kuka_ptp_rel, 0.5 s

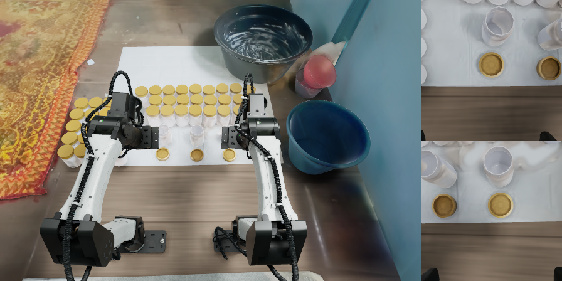R joints 1 66 68 -65 -6 3, 267 -160 212, 45 11 -89, 0 -99 -12, 87. L joints -4 67 68 -64 4 -6, 269 150 210, 45 -10 -89, 0 -99 11, 87. Camera -182 -46 891, 55 -3 -83, -1 -100 3

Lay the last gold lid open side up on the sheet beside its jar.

END
